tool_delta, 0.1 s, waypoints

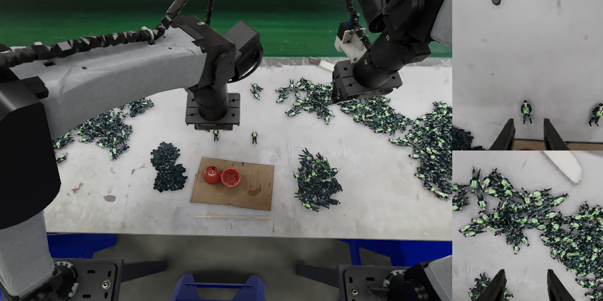R 236 467 299, -2 99 12, 98 0 18, 45. L -31 516 255, 2 100 3, 100 -2 -3, 32. Camera 548, -2 93 36, 100 2 0

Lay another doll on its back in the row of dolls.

R500500500499500500501 L548538471493515527513
